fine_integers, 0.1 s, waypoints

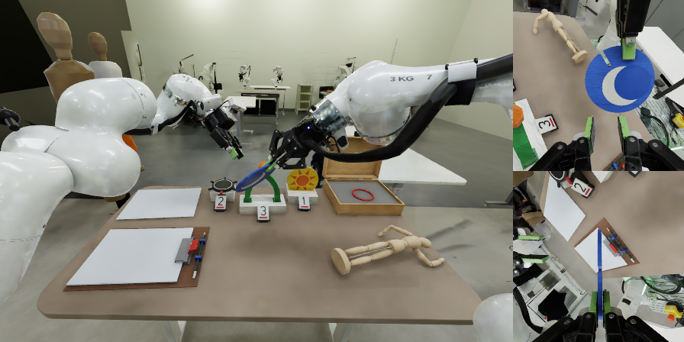R 425 -27 302, 2 71 -70, -59 -56 -58, 6. L 534 71 286, -64 -55 -54, -77 45 46, 30. Camera -87 5 555, 89 0 -46, 1 -100 1
42518,-2712,30157,-22511,7418,2868,593,53418,7093,28573,12816,-17189,787,3009

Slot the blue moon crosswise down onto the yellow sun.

44079,-2783,30512,-21422,10712,4443,3,53485,7033,28554,12862,-17157,783,3024
